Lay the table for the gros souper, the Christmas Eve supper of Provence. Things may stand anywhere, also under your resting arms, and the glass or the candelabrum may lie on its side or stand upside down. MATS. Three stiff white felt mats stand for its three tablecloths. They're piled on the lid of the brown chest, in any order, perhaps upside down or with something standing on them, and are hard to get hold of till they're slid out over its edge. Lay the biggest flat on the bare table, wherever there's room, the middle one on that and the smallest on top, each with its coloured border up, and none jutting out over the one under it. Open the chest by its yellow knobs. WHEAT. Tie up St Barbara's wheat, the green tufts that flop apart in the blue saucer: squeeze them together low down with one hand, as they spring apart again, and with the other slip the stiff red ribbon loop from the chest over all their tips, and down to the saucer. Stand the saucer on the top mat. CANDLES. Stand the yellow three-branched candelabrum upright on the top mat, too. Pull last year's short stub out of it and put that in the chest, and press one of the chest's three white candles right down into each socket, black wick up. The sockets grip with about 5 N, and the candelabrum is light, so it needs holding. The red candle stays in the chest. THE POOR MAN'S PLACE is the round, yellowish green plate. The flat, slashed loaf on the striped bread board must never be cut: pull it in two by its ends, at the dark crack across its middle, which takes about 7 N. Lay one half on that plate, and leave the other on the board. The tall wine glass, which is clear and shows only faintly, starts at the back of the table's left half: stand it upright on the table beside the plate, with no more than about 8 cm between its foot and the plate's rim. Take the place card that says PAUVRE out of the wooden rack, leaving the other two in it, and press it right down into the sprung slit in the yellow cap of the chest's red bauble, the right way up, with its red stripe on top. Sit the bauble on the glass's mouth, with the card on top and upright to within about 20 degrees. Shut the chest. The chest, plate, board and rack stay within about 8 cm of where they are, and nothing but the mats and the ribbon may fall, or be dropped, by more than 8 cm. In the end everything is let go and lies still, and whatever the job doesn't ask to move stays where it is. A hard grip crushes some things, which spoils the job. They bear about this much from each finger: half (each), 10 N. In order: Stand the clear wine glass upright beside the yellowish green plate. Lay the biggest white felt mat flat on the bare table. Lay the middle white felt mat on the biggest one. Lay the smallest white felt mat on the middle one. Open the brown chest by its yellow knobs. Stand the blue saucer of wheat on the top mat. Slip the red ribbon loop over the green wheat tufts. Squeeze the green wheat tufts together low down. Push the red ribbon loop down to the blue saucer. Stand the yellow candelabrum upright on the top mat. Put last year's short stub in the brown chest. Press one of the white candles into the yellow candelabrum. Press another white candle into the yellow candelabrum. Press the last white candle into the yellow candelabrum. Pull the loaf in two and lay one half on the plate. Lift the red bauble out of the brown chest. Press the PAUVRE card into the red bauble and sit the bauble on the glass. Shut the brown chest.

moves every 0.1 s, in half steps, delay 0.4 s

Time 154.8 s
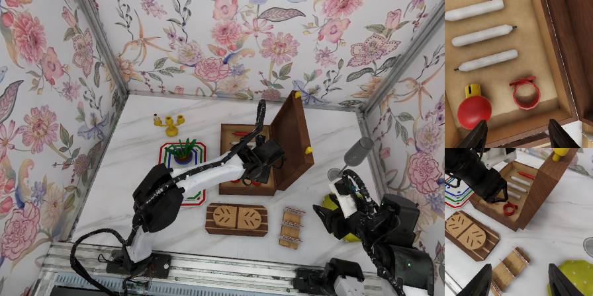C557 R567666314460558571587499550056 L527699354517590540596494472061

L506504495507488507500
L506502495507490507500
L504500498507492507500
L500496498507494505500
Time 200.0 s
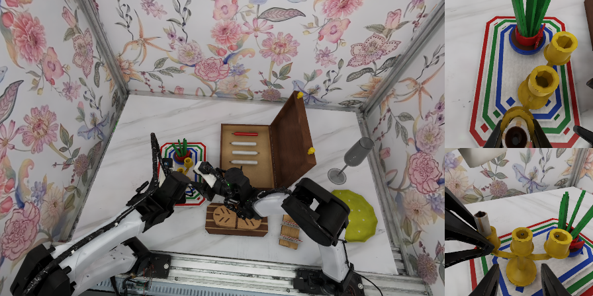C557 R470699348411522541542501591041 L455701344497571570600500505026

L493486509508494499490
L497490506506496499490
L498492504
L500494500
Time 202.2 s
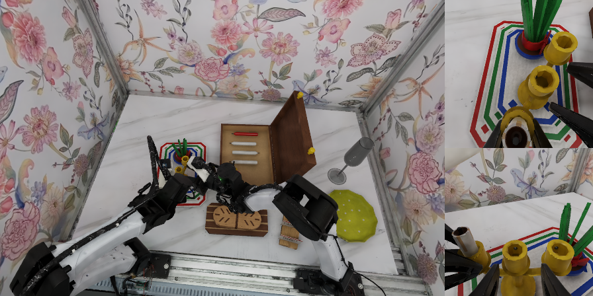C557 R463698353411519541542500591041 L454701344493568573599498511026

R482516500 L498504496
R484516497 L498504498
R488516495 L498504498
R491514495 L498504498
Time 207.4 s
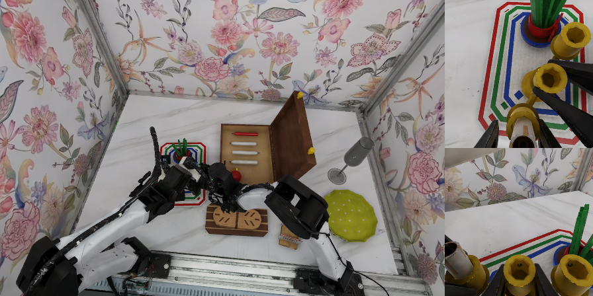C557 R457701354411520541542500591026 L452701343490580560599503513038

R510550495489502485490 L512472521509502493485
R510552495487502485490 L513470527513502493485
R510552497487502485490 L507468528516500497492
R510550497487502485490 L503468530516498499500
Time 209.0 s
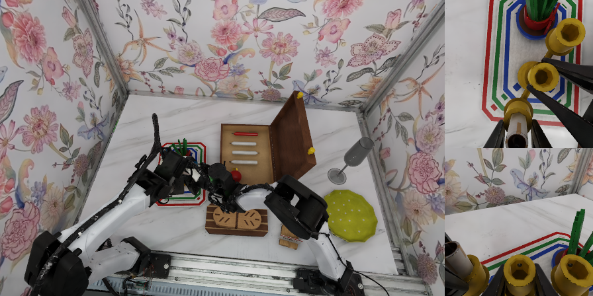C557 R457700355411518543543500590026 L453697343493587548600503509026

R510568483482496482490 L508460519513494493490
R510574481482496480490 L508456519513496491490
R510576481480496478490 L510454521515494491490
R512582479480496476490 L512454521515496489490
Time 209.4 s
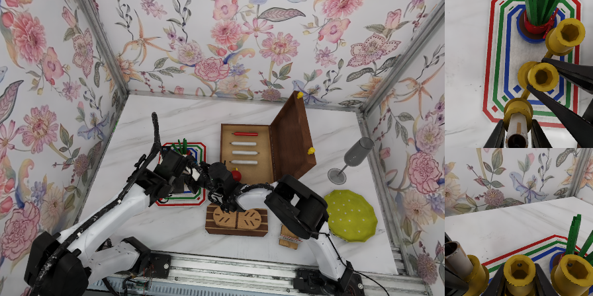C557 R457698356411516543544498590026 L453696344493586550600503509026

R514588479478496474490 L512454521515494489490
R514594479478496474490 L514452519513496487490
R516598478477496472490 L513448515513496487490
R516602478477496472490 L513448513511496487490
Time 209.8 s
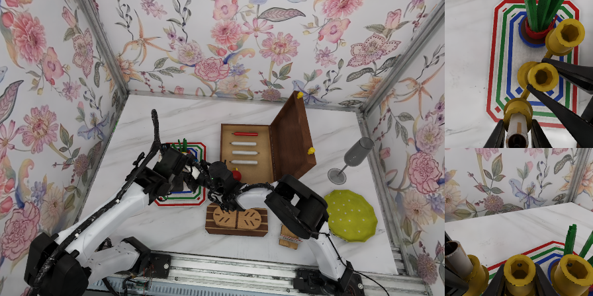C557 R456695356411513544544498590026 L453693344491586551599505509026

R518610476475496470490 L513450511509496487490
R518618476475496468490 L513452509507496487490
R518626476475494464490 L513454507507496487490
R518634476472494462490 L513460507507496487490
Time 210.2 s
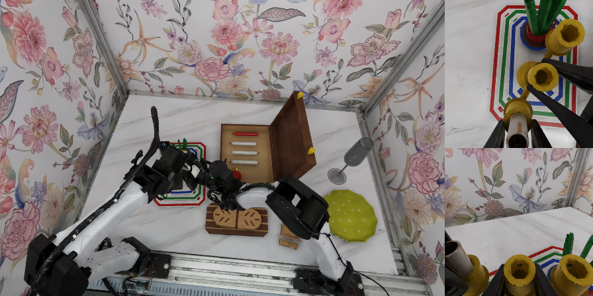C557 R456692357411509544544498590026 L452690345490585551599506509026

R518640476472496460490 L515464507505496488490
R520646476472496458490 L515470507505496486490
R520650478472496456490 L515474507507496485490
R520654478472496456490 L517478508507496485490
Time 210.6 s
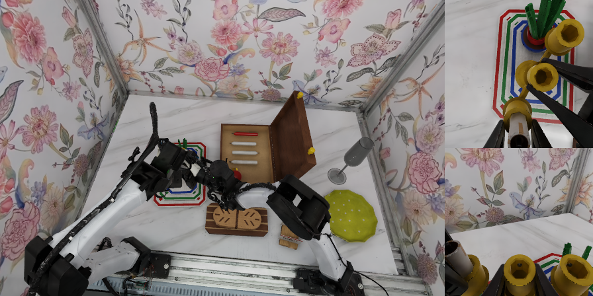C557 R456688357410505544544498590026 L452686345490585551599506509026

R520656478472496456490 L517478508507496485490
R520654478472496456490 L517478508507496485490
R520654478472496456490 L517478508507496485490
R520656478470496457490 L517480508507496485490
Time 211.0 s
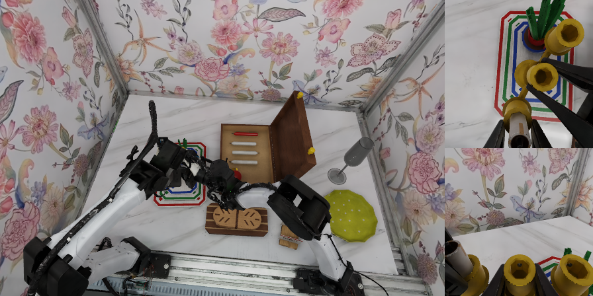C557 R455687356410504544544498590026 L452685344490585551599507509026

R520658478470496455490 L515482509507496487490
R520662480470496455490 L515486509507496487490
R522664480470496455490 L515486511507498487490
R522664480470496453490 L515488511507498487490
R522664480470498453490 L515488511507500489490
R520664480470498453490 L515490511507500491490
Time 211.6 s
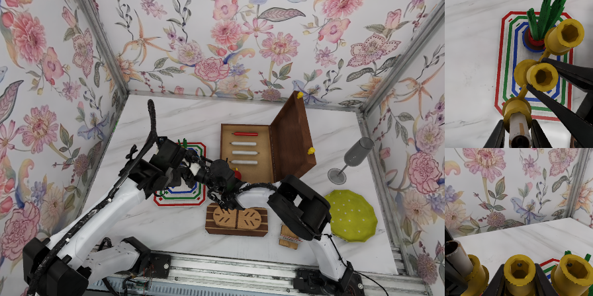C557 R455686356410502543543498590026 L452684344490586551599506510026

R500500500500500500490 L500500500500500500490
R500500500
R500506500
R500520498493500493490 L500514496
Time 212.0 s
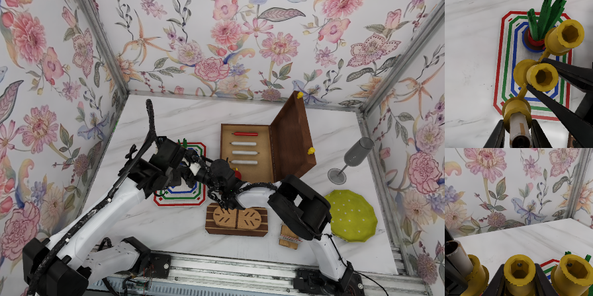C557 R455685356410502543543498590026 L452683344490586551599505511026

R502528496491500491490 L499522494492502503490
R500528496491500491490 L499524492492502503490
R499530494491500491490 L497524490492502505490
R499530494491498491490 L497524490490502505490
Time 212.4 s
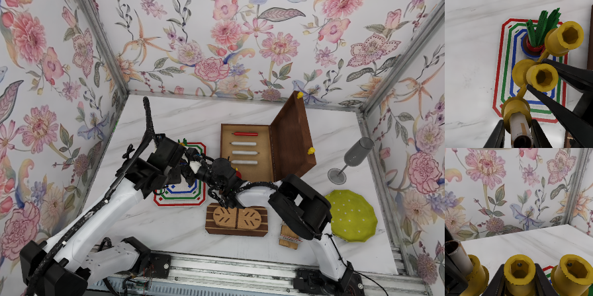C557 R456682357410498543543496590026 L452680345491584554599502512026

R499530494489498489490 L497524490490502505490
R497530492489498489490 L497524490490502505490
R497530492489498489490 L497524490490502505490
R497530492489498491490 L497522488490502505490
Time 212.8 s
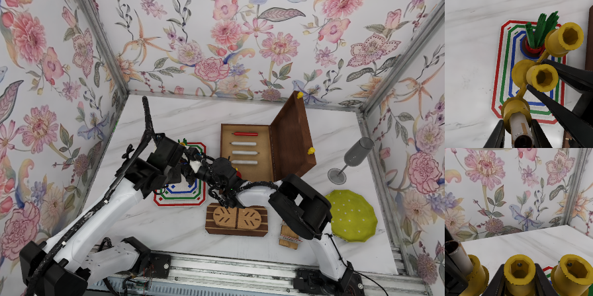C557 R456682358410497544544496590026 L452680346492584554599502512026

R497528492491498491490 L495520488491502507490
R497526492491500491490 L495518488491502507490
R497524492491500493490 L495518488493502507490
R497524490491500493490 L493516489493502507490
R497522490491500493490 L493514489493502507490
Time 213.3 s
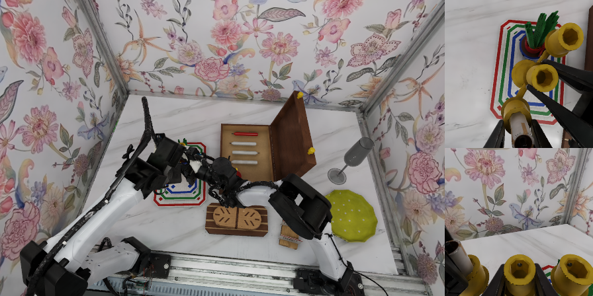C557 R456682358410498543543496590026 L453681346492584554599501513026

R495520490493500495490 L491512489493502507490
R495518490493500495490 L491510489493502507490
R495516490493500495490 L491510489493504507490
R495516490493500495490 L493510489493504507490
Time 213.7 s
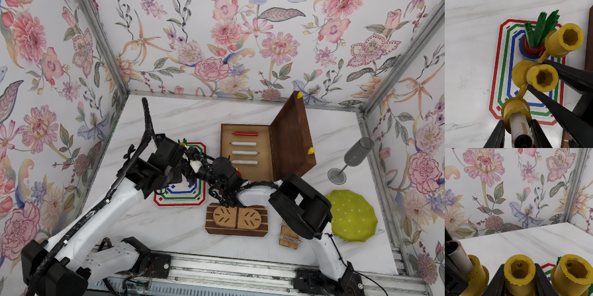C557 R456683358410500543543496590026 L453681346493584554599500514026

R497516490493500495490 L493508489493504507490
R497512492495500494490 L491506491495504507490
R497510494 L493504493497504506490
R498506496 L493502493497502506490
R500504496 L493500495499502506490
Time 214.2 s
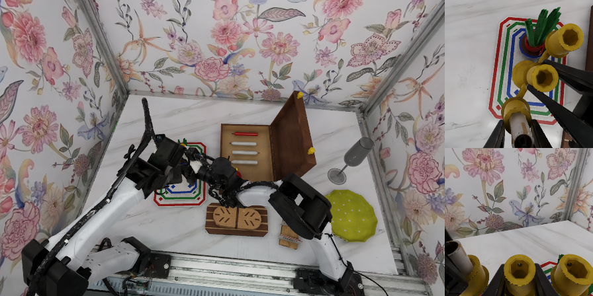C557 R456684358410501543543498590026 L453682346493585553599500514026

R500504496 L495500494499502506490
R500504498 L496500496499502506490
R500504498 L496500496499502506490
R500504498 L496500496
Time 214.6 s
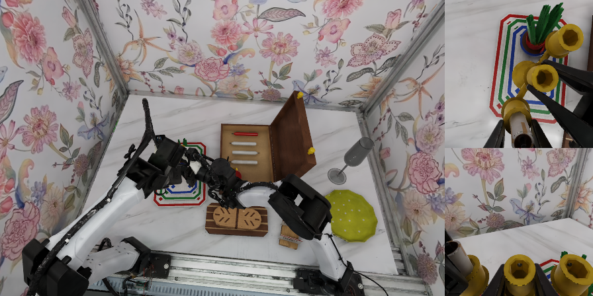C557 R456685357410502544544499590026 L452683345492585552599501514026

L496500496
L498498498
L498500498
hold
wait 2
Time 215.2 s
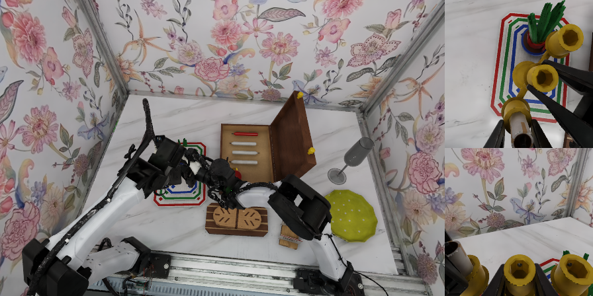C557 R456685357410502544544500590026 L452683345491585551599502514026

hold
L498498498500502500517
L498498498500502500517
L498498500500500500513
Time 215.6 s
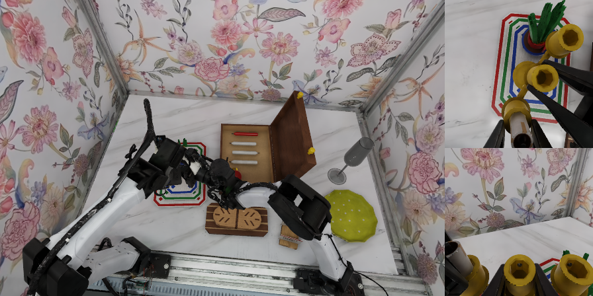C557 R456685357410502544544500590026 L452683345491585552599503514026

R496452504508498519490 L500502498497496494500
R493422509513498529490 L502504496497496492500
R493418509513498531490 L502506496497496492500
R493418509513500531490 L503506494497496494500
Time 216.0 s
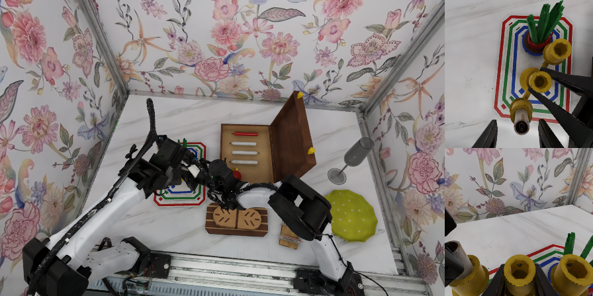C557 R457694356411515543543498590026 L452682345489585552599506511041

R493422507515500529490 L504506496497496494500
R493428507514500525490 L502506496498496496500
R494440505512500521490 L500506496
R496454504509500515490 L500506496
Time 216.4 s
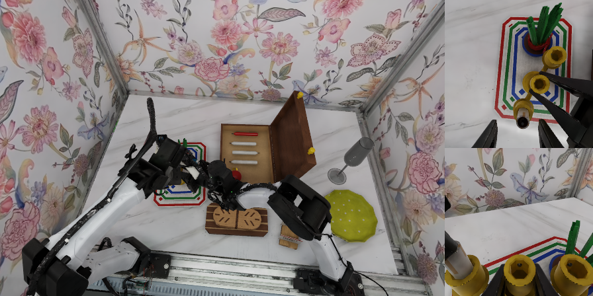C557 R457696355411517543543498590026 L452682345490584553599505511041

R500468502507500509490 L498506496
R500482502507500505490 L498504496
R502490502 L498504498
R502494502 L498504498
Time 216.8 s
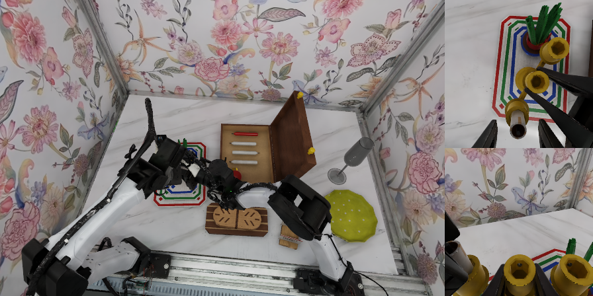C557 R455689356410508542543499590026 L452682345491585552599503512041

L498504498
L498504498
L498504498
hold
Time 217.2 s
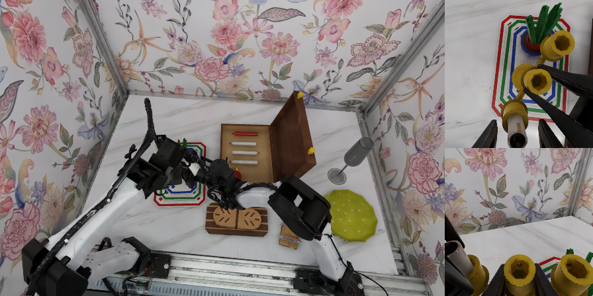C557 R455686356410504542542499591026 L452682345491585552599503512041

hold
hold
hold
hold
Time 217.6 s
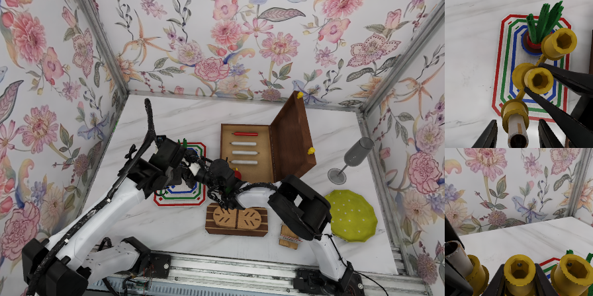C557 R455686356409503542542498591026 L452682345491585552599503512041

hold
R502514498497500494490
R504526496493500493490
R505540493491500487490 L500502500
R509554489488500483490 L500506500
R511566487486500479490 L502514502500502498500
R513574485486500479490 L504520504
R513572485486500481490 L507524507
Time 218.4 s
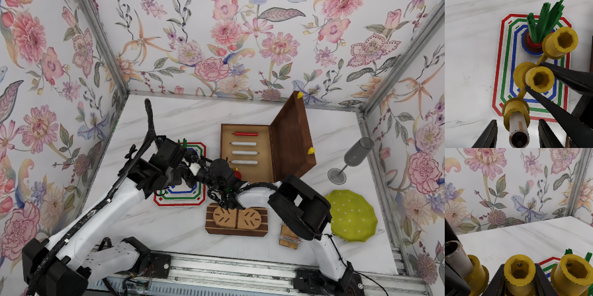C557 R455686356410504543542498590026 L452683345491585552599503512041

R511568487488500483490 L509524511505502493500
R509556487491500487490 L511514513507502493500
R509554489491500489490 L511510513507502491500
R507554489491500489490 L511506515509502491500
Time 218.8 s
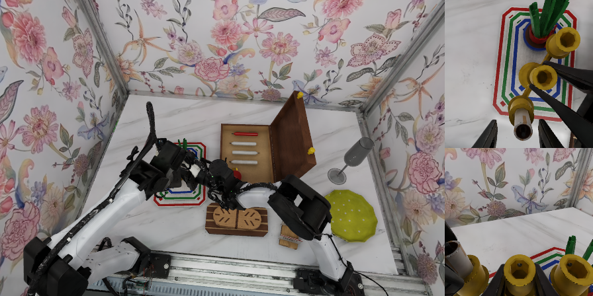C557 R456692356410511542542499591026 L452686343490586550599505512041

R507556489491500489490 L511508513507502491500
R507554489491500491490 L509506511505502493500
R507556489491500491490 L511504513505502493495
R507556489493500491490 L509506513505502493495
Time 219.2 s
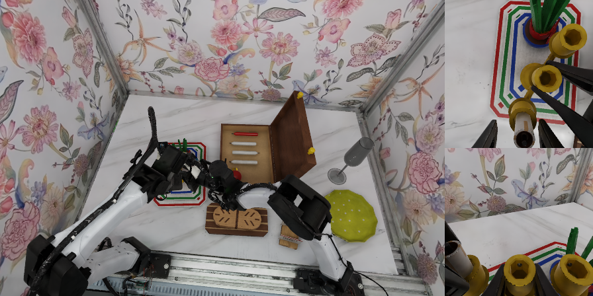C557 R457694355410514542542499591026 L452691344490586550599504512041

R507554489493500491490 L509508511506502495500
R507550489493500491490 L509506511506502495500
R505546489493500493490 L509500511506502495500
R507544491493500493490 L509496511506502495500
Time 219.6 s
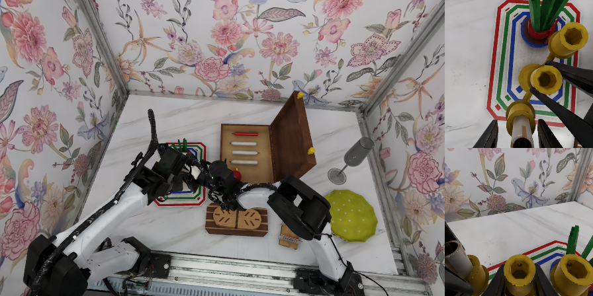C557 R457694355410514542542499591026 L452692344491586550599503512040

R507544491493500493490 L509496509506502495500
R505538491493500493490 L507496509504502496500
R501522494 L507496505
R500506498 L505496506
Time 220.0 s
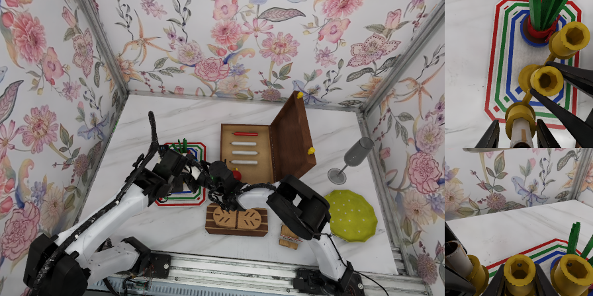C557 R457696355411515542542499591026 L452694344492586551599502512037

L502496504
hold
hold
hold
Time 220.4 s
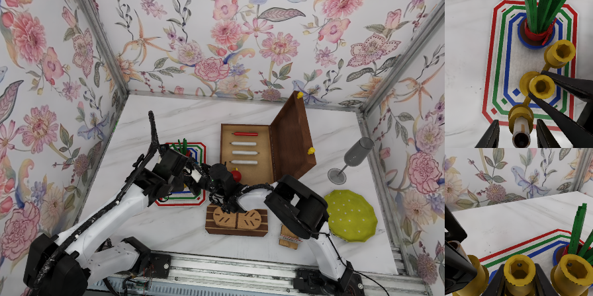C557 R458701354411519542542500591026 L453694345493585552599501511037

R502508498 L500498500500500500488
R502516498498502496490 L500498500500500500488
R504526498495502492490 L500498500500500500478
R506538497493502491490 L500498500502500500483
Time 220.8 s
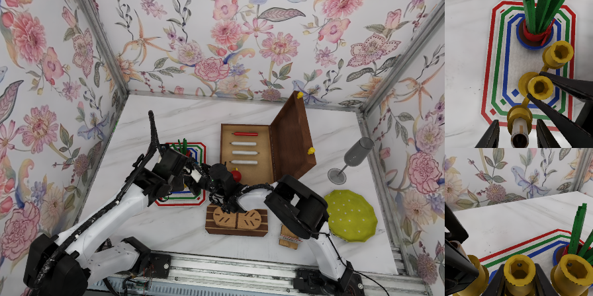C557 R458701354411519542542500591026 L453694345494585552599500511037

R508544495491502489490 L500498500502500500490
R507550493489502487490 L498498500500498500494
R508550495491502487490 L498496500502498500494
R508550495489502487490 L498492502502498500494
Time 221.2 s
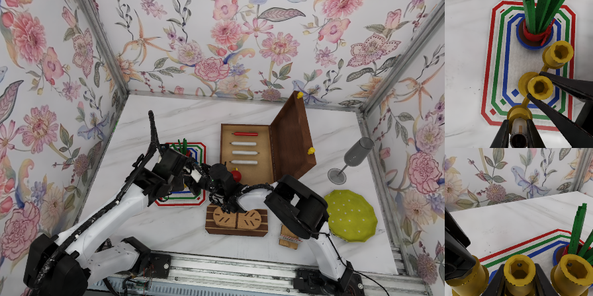C557 R458701354411519542542500591026 L453694345494585552599500511016

R508550495489502487490 L498484504
R508550495489502487490 L501478506504498500490
R508550495489502487490 L501468508
R510552495491502487490 L501460510508498499490
R510550497491502487490 L501456512510498497490
R510550497491502487490 L503458514510498497490
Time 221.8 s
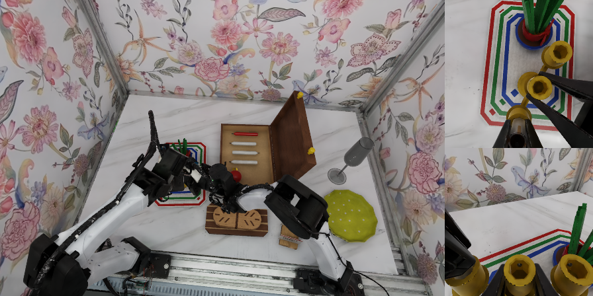C557 R458701354411519541542500591026 L454694345494585552599500511014

R510548495491502487490 L503462514508498497490
R508548495491502487490 L501470512506498499490
R508546495491500487490 L496476502500498502490
R510546495491500487490 L494478497
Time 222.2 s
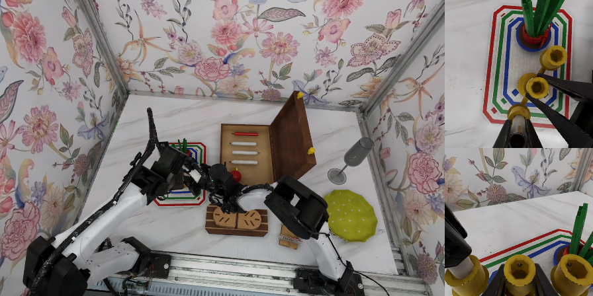C557 R458701354411519541542500591026 L454690345495584553599499511014

R510546495491500487490 L493476495494498505490
R508546495491500487490 L493480493494498505490
R508546495491500487490 L493484493493498507490
R508546495491500487490 L491488491493500507490
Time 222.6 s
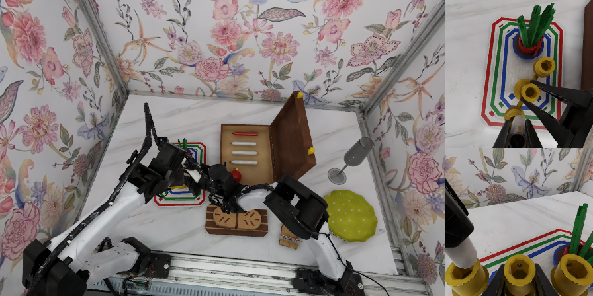C557 R458701354411519542542500591026 L455686347496583556599497511014

R508546495491500489490 L493490491493500507490
R508546495491500489490 L493494493492500505490
R508546495491500487490 L495498494492500505490
R508546495491500487490 L496500498494500505490
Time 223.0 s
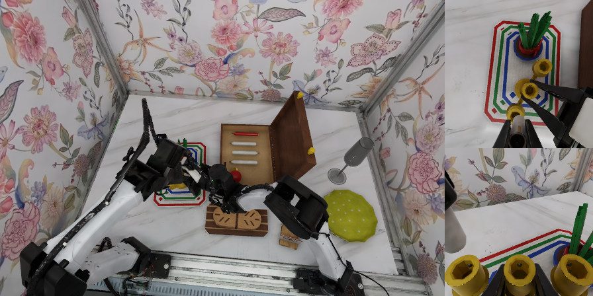C557 R458701354411519542542500591026 L454681346496583556599497511014

R508546495491500487490 L498502498494500505490
R508546495491500487490 L498504500
R508546495491500487490 L500504500
R508546495491500489490
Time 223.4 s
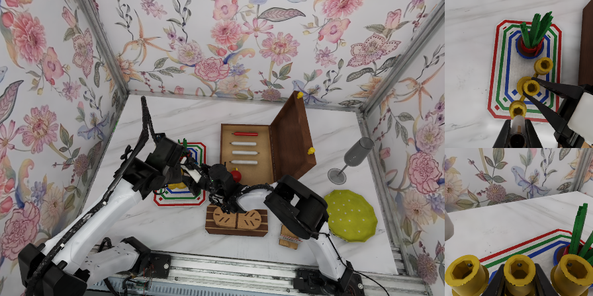C557 R458701354411519542542500591026 L454680345495584554599498511014

R508546495491500489490
R508546495491500487490
R508546495491500487490
R508546495491500487490
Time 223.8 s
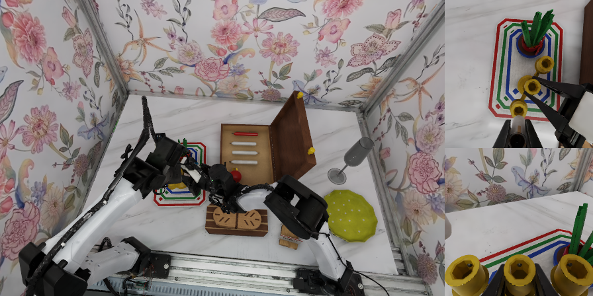C557 R458701354411519542542500591026 L453680345495584554599499511014

R508546495491500489490 L509482491498512498490
R510546495491500487490 L520466480494526499490
R508546495491500487490 L538438476493540495490
R508546495491500487490 L550422471493550491490
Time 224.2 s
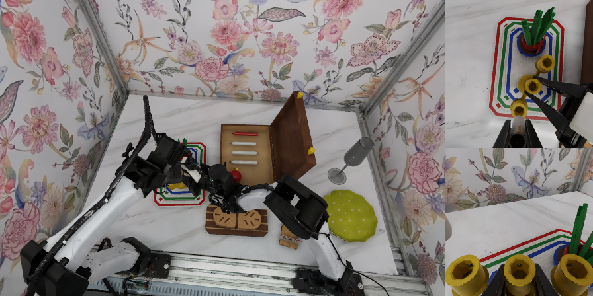C557 R458701354411519542542500591026 L453680345494585552599500511014

R508546495491500487490 L556418479495554488490
R510546495491500487490 L561424486495554488490
R508546495491500487490 L566440496495556490490
R508546495491500487490 L568448502495558490490
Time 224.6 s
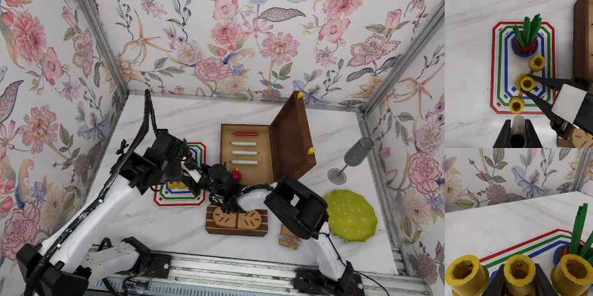C557 R458701354411519542542500591026 L456673345500585553600499501014

R508546495491500487490 L573460511497560490490
R508546495491500487490 L576464521499562490490
R508546495491500487490 L580478535501562492490
R508546495491500487490 L584486542503562492490
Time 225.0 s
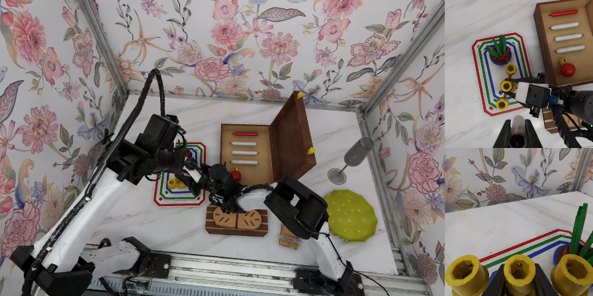C557 R458701354411519542542500591026 L463659345516584552598494480014

R508546495491500487490 L563492528503548492490
R508546495491500487490 L565496534505546489490
R508546495491500487490 L570496540509546487490
R510546495491500487490 L564494540511540487490
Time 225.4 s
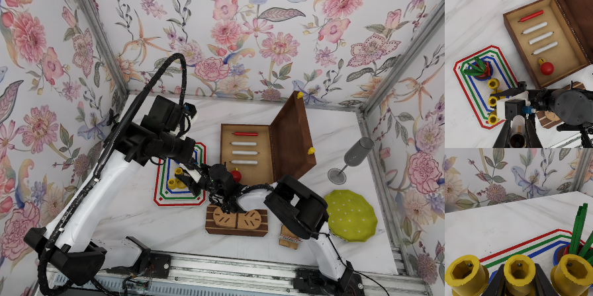C557 R458701354411519542542500591026 L474653350532584544587492452014

R510546495491500489490 L568508544511542487490
R508546495491500487490 L572512544511546489490
R508546495491500487490 L570506544513542487490
R508546495491500487490 L574516541513542489490
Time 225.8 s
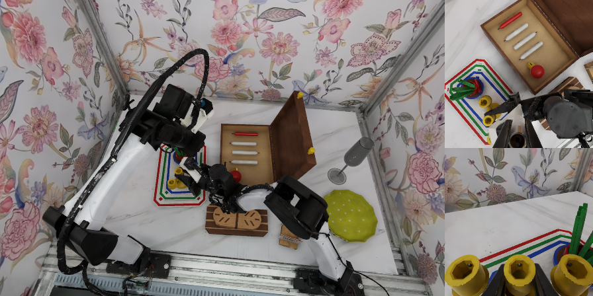C557 R458701354411519542542500591026 L483655356540584536576492435014

R508546495491500487490 L578522535513544489490
R508546495491500487490 L573518531513542489490
R508546495491500487490 L579528529511542489490
R508546495491500487490 L584534520511546489490
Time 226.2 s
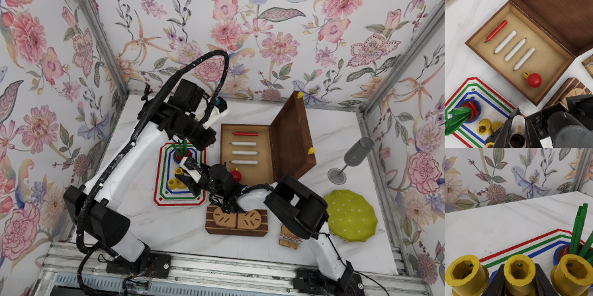C557 R458701354411519542542500591026 L491660362546584529563492422014

R508546495491500487490 L582530515511544489490
R508546495491500487490 L583536510511544489490
R508546495491500487490 L585538506511546489490
R510546497491502487490 L583538502511544489490
